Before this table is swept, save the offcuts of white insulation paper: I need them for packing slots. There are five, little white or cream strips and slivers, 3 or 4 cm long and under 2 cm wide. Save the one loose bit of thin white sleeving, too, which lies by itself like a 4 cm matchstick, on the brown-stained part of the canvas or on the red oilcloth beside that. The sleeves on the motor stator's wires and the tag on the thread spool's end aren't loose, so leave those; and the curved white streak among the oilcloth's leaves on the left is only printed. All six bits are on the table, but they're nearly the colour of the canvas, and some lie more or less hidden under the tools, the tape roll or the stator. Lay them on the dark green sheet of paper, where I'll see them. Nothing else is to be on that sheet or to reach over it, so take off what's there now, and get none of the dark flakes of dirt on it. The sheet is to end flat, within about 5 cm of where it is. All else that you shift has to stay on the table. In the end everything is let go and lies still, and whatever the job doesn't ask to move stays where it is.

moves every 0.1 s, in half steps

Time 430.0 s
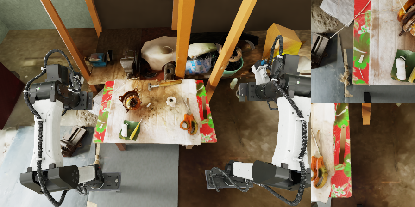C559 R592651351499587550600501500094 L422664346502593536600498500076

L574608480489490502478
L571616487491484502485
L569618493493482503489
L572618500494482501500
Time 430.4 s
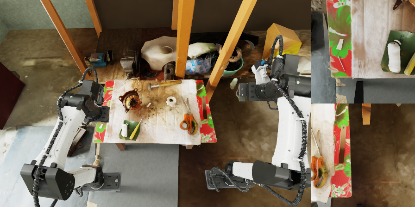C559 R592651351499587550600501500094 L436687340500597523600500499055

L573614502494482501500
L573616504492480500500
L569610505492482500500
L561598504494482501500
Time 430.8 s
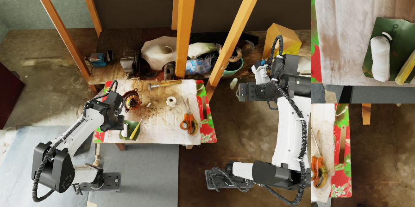C559 R592651351499587550600501500094 L448706337499599514600501502055

L545570508498484500500
L533550508500486498500
L517526508502488498500
L507514504502492500500
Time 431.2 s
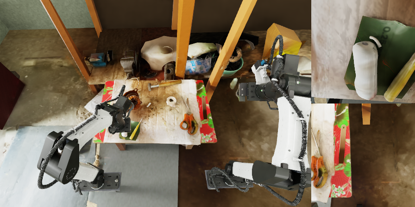C559 R592651351499587550600501500094 L453714338499599513600500507055

L502506500
L498506498
L497508493
L497508493
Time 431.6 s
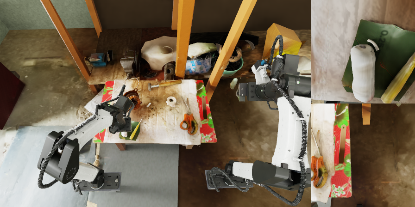C559 R592651351499587550600501500094 L454714339500599514600499508055

L497506493
L495504495
L495502497
L497502497
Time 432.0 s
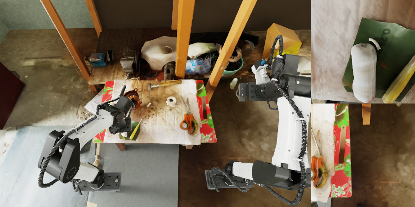C559 R592651351499587550600501500094 L454715338498599514600500509055

hold
hold
L498514508
L500526518
L499536522
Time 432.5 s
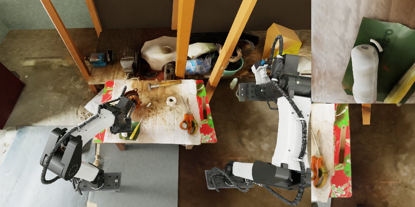C559 R592651351499587550600501500094 L454718338497599511600502509055

L501540525
L501534521
L499530520505502497500
L500524518505502497500
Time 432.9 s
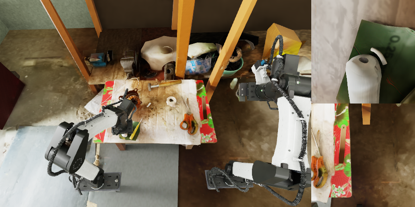C559 R592651351499587550600501500094 L454724339497599510600503509055

L500522516505502497500
L501514515505502497500
L499506514505502497500
L499500514505502497500
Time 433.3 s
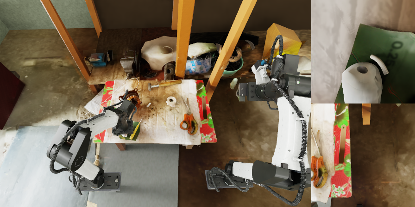C559 R592651351499587550600501500094 L454726340497599511600502509055

L499498512
L498498510
L496498507
L497500505
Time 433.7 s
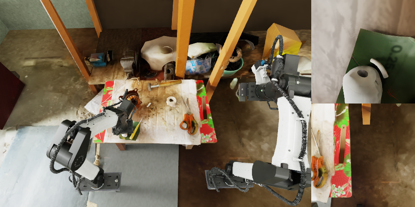C559 R592651351499587550600501500094 L454726341497599512600502509055

L499500504
hold
hold
hold
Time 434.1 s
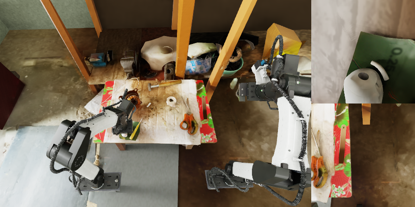C559 R592651351499587550600501500094 L453726341497599513600501508055

hold
L502498500500500498495
L502498500500500498495
L502498498500500498490
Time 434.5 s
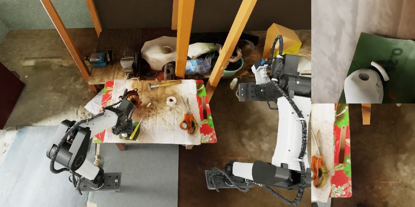C559 R592651351499587550600501500094 L453726341498599513600501508048

L502498498500500500490
L502498498500500500490
L502498500500500498490
L502498500500500500490
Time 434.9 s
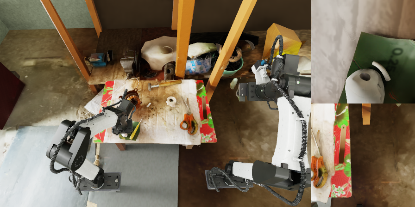C559 R592651351499587550600501500094 L453726341497599513600501508033

L502498500500500500490
L502498500500500500490
L502498500500500500495
L502498500500500500495
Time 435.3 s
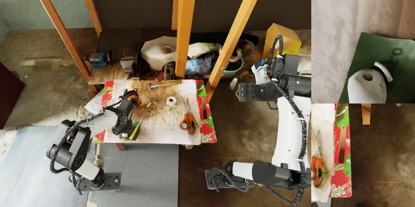C559 R592651351499587550600501500094 L453726341497599513600501508031

L502486500500500500495
L502474500500500500505
L502454502
L503436503
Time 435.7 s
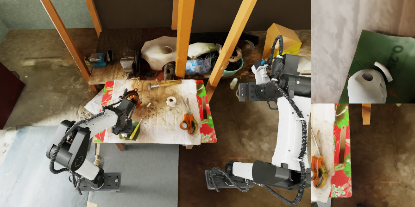C559 R592651351499587550600501500094 L453725341497599512600502508031

L503432505
L502438502
L499460496
L497474493
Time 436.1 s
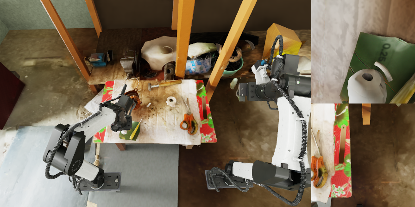C559 R592651351499587550600501500094 L454718342498599513600501508031

L499480496
L500480500
L503480503
L503480505
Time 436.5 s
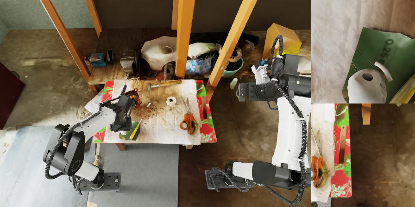C559 R592651351499587550600501500094 L453718341497599512600502508031

L503482505
L502488502
L500496500
hold
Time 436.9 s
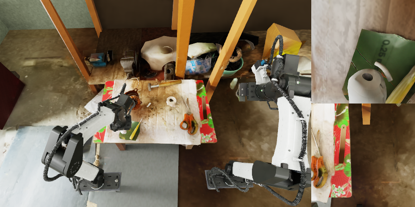C559 R592651351499587550600501500094 L453716342498599513600501508031

hold
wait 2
L474494504
L447486506
L419490506
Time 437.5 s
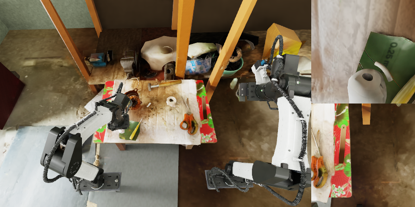C559 R592651351499587550600501500094 L449714343498599514599501511031

L403498503
L423528495496508499500
L448558486494510501500
L479568485494512501500
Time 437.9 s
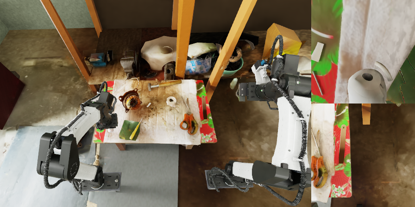C559 R592651351499587550600501500094 L436716343497599513599502513031

L495562495498510500500
L499554504500508498500
L499552504
L498550500
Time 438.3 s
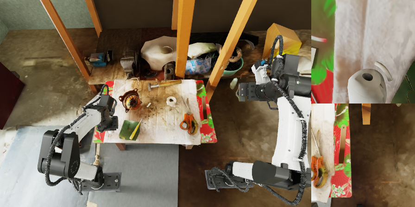C559 R592651351499587550600501500094 L436720343498599514600501509031

L498550498
L499544496
L497536495
L497530495496502499520
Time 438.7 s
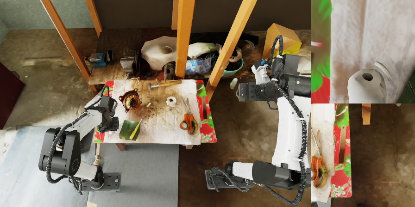C559 R592651351499587550600501500094 L436723343498599515600501509035

L497528493496502501520
L496528491494502501512
L496530491494502501500
L496524491
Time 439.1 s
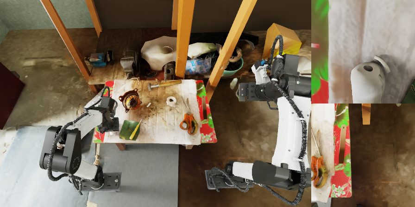C559 R592651351499587550600501500094 L436725343498599513600501508050

L497514493
L500490500
L502472500
L500452500
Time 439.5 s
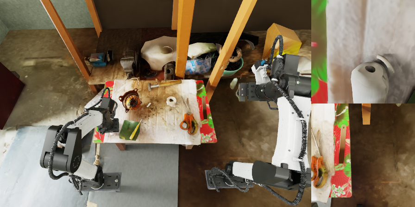C559 R592651351499587550600501500094 L436726342498599512600501508050

L502434502
L501426506
L500428502
L499448494
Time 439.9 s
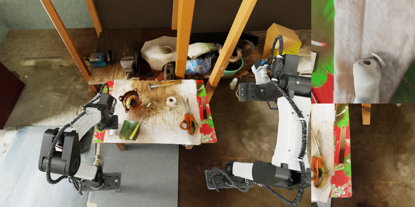C559 R592651351499587550600501500094 L436719344498599513600501508050

L498464489
L500472492
L500472498
L500472500
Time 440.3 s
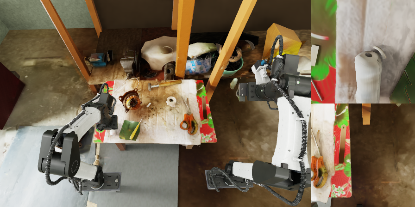C559 R592651351499587550600501500094 L436717343498599512600501508050

L502476502
L500484500
L500494500
hold
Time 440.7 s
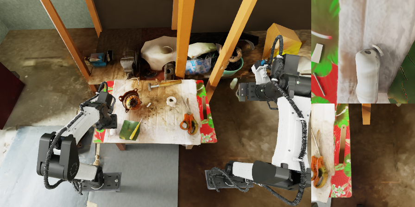C559 R592651351499587550600501500094 L436715343498599513600501508050

hold
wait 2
L529502498498512500500
L558504497494526501500
L603508491487546501495
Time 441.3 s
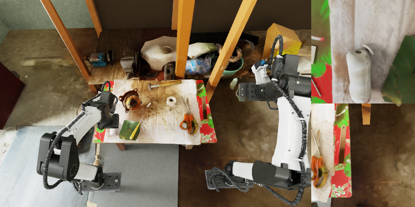C559 R592651351499587550600501500094 L441713343499599513600501501049

L631514485481560504495
L628522478476560505490
L611524474476554507490
L577522477480542506492
